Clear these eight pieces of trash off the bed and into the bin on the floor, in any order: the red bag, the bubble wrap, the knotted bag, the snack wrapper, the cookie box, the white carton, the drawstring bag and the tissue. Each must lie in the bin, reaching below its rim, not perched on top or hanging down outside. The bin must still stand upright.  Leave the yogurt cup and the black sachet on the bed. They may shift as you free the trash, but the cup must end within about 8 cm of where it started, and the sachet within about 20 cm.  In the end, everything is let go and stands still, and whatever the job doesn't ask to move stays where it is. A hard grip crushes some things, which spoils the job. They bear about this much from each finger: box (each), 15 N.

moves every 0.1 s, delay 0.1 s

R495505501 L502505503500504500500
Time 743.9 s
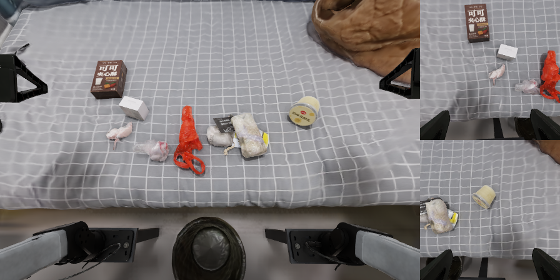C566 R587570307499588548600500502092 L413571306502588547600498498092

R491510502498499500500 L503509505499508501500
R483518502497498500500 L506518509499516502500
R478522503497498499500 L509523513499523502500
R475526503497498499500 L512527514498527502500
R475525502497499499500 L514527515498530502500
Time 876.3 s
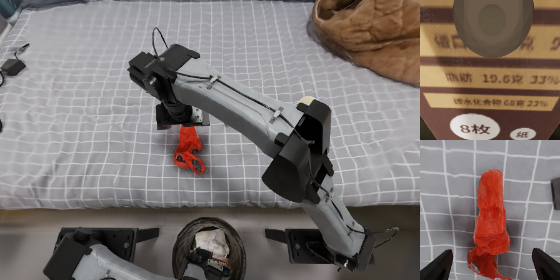C566 R480626318499598519600500509092 L494744210519598496479500402048

R503523488499501497500 L499500499500500500522
R504527488 L499499499500500500522
R505527491 L498497500500500500512
R507523494 L498496500
R507513496 L501488499
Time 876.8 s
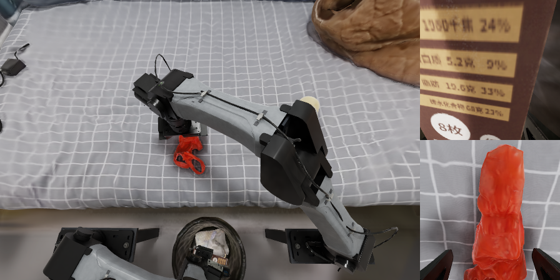C566 R479641315500598517600498509092 L493744210518598496479500402070

R507507496 L502481499
R506502497 L506467497
R506501497 L515456494498500497500
R506499497501501499495 L520449493498500495500
R506497497501501499495 L518448494498500496500
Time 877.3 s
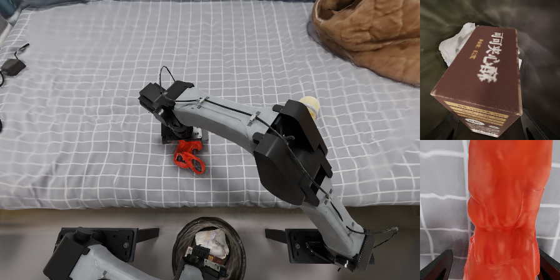C566 R480645315500598518600498509089 L492732211517598497479500402070

R505496497501501499490 L512450498
R506495497501501499490 L510452501
R505495497501500499490 L510452501
R505495497501500499490 L511452502499501497500
R506494497501500499490 L512451503499501497500
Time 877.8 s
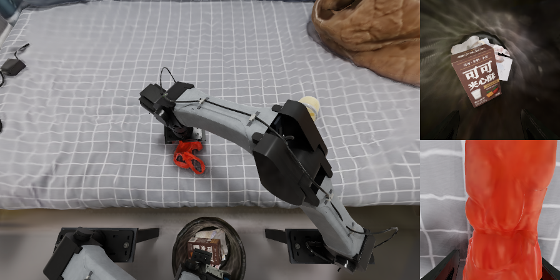C566 R480645315500598518600498508070 L492714211516599496479500402070

R506495497500500499490 L512451505499500497500
R505495499500500499490 L511451505499500497500
R502495500501500500490 L509452506499500497500
R502487500501500500490 L508452507499497497500
R502480500501500500490 L507452508499494497500
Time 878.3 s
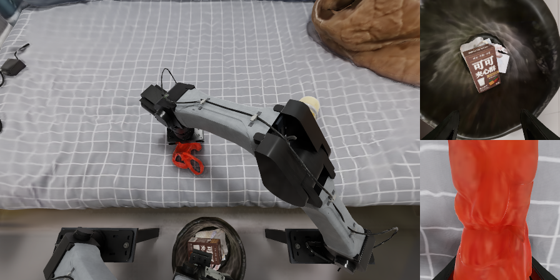C566 R481645314502598517600497508060 L492698213515599497480500402070

R500466501501500501495 L505453509499490498500
R495452504502500503495 L504453509498486498500
R497444503504496506495 L503454510498484498500
R501444500505493507505 L503454511498483498500
R514453492503486505500 L502455512499483498500
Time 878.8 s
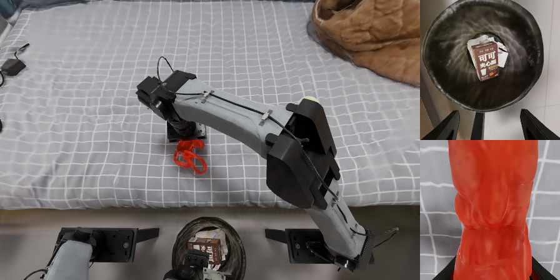C566 R483632312502598517599496510060 L491680215513599498493499400070

R524465485501481503500 L501455513499483498500
R529479481500478501500 L500455513499482498500
R529485480499476501500 L500455513499482498500
R531490480499475501500 L500455513499482498500
R533492481499475502500 L503455513499482497500
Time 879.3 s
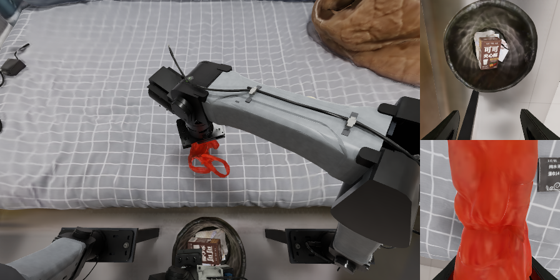C566 R496622303498598518594496534060 L486663219509600500512499401070

R534495480498475502500 L507454512499482496500
R533496480498475502500 L510452511499483495500
R531497480498475502500 L510451512499483495500
R531498479499475502500 L508452514499483495500
R531498479499475502500 L505454517499482495521
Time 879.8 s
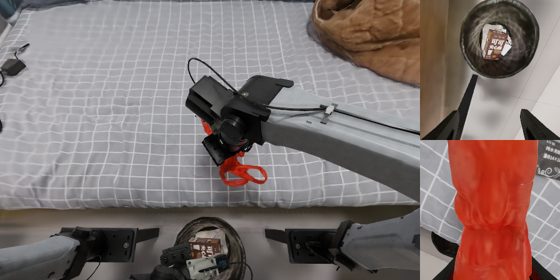C566 R512620294493598516581496559060 L483647224505600501532499405070

R530499479499475502500 L502455518499483495521
R530499480498474503500 L499457521499483495510
R529499479498474503500 L497459522499483495500
R529499479498474503500 L494463524499484496500
R529500477498474502500 L492466526499484496500
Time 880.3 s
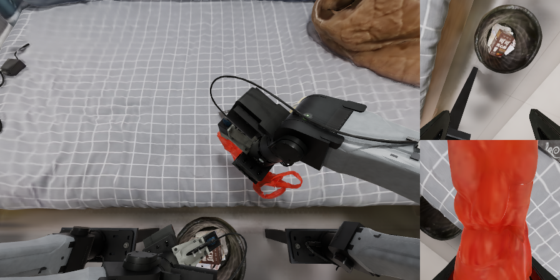C566 R527620285488598514561496579060 L478632232503600502552500414091

R530501476498474502500 L490469528499485496500
R530501476498473502500 L488472529499485496500
R524500480497476502500 L486476530500486496500
R517500483497479502500 L484479531500487496500
R507501490497485503500 L482482532500488497500
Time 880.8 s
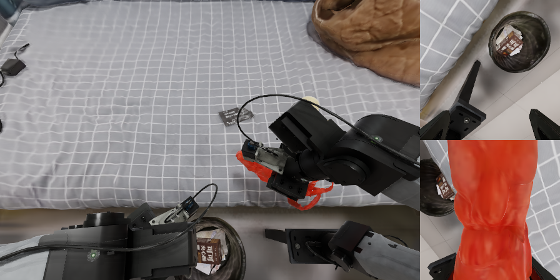C566 R542619276486599509536496593060 L468624245501600501572500431091

R501501494497491503500 L480485533500489498500
R497501497497495503500 L479488533500490498500
R497501498497497502500 L481489531501491498500
R497501498497498502500 L487491522501496498500
R497501498497498502500 L489492519501497498500
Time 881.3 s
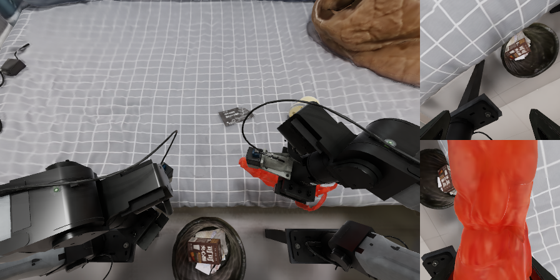C566 R542619275485598508531497595060 L459622256499600499583501444091

R497501499497499502500 L490492518502497498500
R498501499 L490492518502497498500
L492492516502498498500
L494492513502499498500
L495491512502499498500
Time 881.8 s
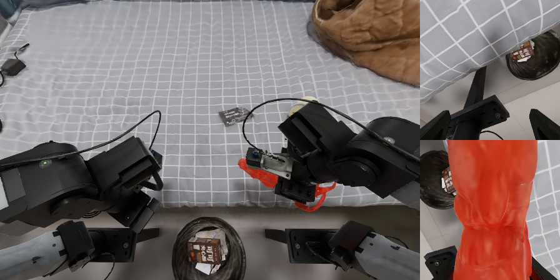C566 R541620275483598506530500595060 L454621261498600498586501450091

L496491512502499498500
L497491512503499498500
L497492512503499498500
L496492512503498498500
L498492510502499498500
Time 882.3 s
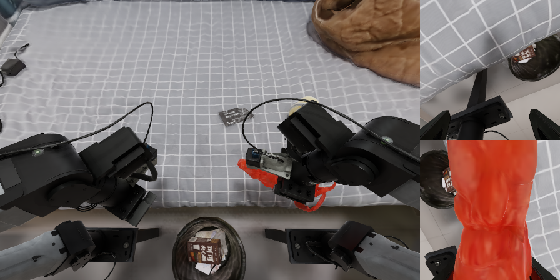C566 R541620275483598505530500595060 L452621264498600498588501453091

L500492507502500498500
L501493506502501498500
L501493506503501498500
L501493506503501498500
L501493505
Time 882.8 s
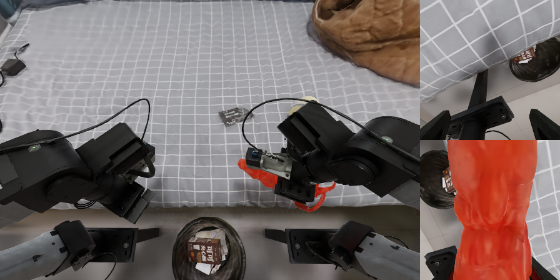C566 R541620275483598505530500595060 L451620265499600498588501452091

L501494504
L501496503
L500498502
hold
hold
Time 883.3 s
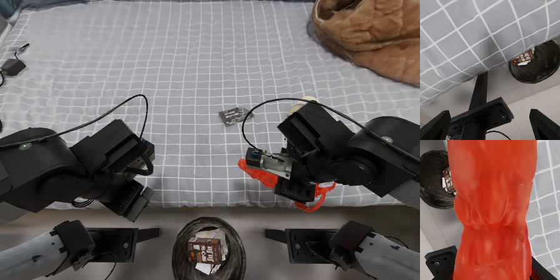C566 R541620275483598505530500595060 L452619265500600500588500452091

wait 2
R495500495499498501500
R491501488497495502500
R483502477495491504500
R475503467492487505500
R472504460490485506500
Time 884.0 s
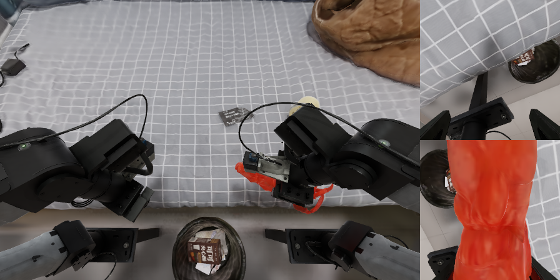C566 R537620269480598500520504598060 L452619265500600500588500452091

R472506458488485506500
R473507457487486506500
R473508456487486506500
R473509456487486506500
R475510455486485506500
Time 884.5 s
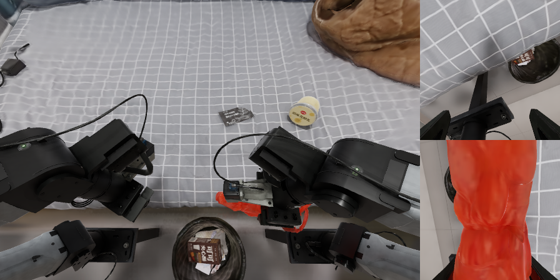C566 R526620257474596486501515599060 L452619265500600500588500452091

R477514454486485505500
R478516454486485505500
R480519454486485504500
R482521455486485503500
R484525457486486502500
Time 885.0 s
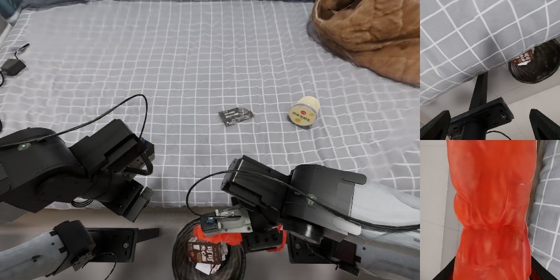C566 R514625243471590469479526594060 L452619265500600500588500452091

R486527458487487502500
R489531460490491500500
R491533462492495498500
R494536466494498496500
R496539470495500495500
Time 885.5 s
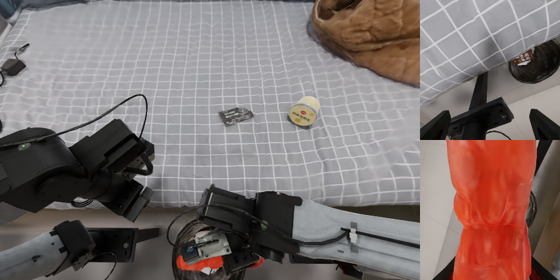C566 R504638230470586459466531589060 L452619265500600500588500452091

R499542474496501494500
R502544476496501494500
R504546480497501494500
R505547482498501494500
R506547483499501494500
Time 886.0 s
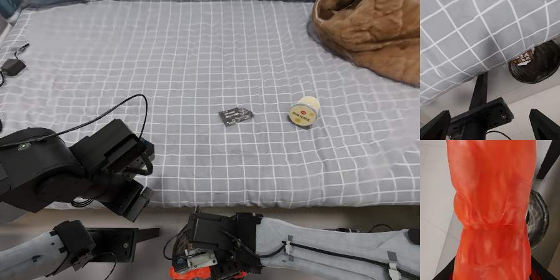C566 R498652224469585457467533588060 L452619265500600500588500452091

R507547483499500494500
R507547484499500494500
R507547485499500494500
R506546485500500495500
R504544485500500496500
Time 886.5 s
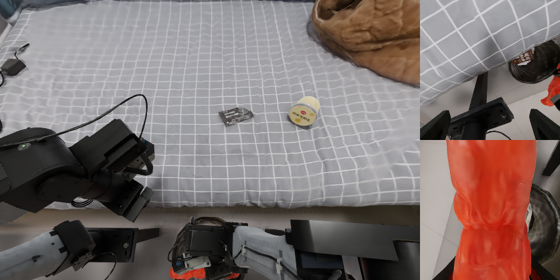C566 R496671220471585456468535588060 L452619265500600500588500452091

R501542486500500497500
R498541487
R498542488
R500542488
R502543489
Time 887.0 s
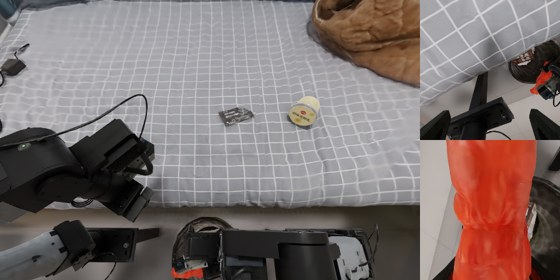C566 R493690216472586457469535589060 L452619265500600500588500452091

R503543490
R504543491
R505543491
R506543492
R507543493
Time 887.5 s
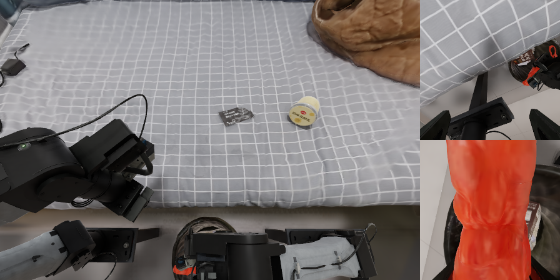C566 R492706215472586457470535589060 L452619265500600500588500452091

R508543494
R508543494
R509543494
R509542494
R509529494
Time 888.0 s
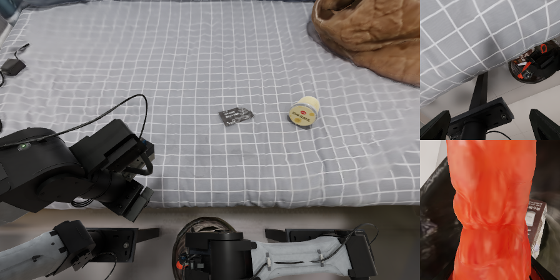C566 R492724215472586457470535589060 L452619265500600500588500452091

R509524494
R507522494
R507523494
R511518494
R511514494
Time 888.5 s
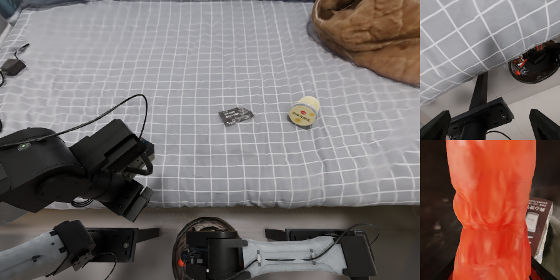C566 R492734215472586457470535589060 L452619265500600500588500452091

R508512494
R508512494
R509511494
R511511494
R510511494
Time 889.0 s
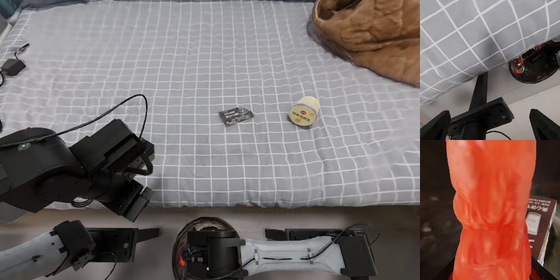C566 R492737215472586457470535589060 L452619265500600500588500452091

R510511494
R511510494
R511508494
R511506494
R510504494
